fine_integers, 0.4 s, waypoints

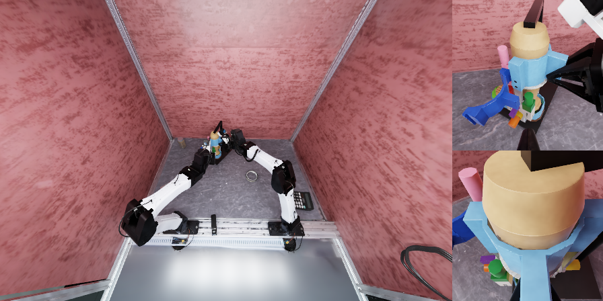R 477 91 224, 52 70 -48, 81 -59 0, 14. L 370 154 264, 92 -13 -36, -14 -99 0, 0. Camera -130 52 873, 64 0 -77, 1 -100 1
47657,9084,22381,-21153,-10747,-12496,1393,36960,15429,26389,25260,-1789,17307,0

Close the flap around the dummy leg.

47653,8818,21992,-21308,-10760,-12480,0,40776,14993,23612,25248,-1783,17168,0
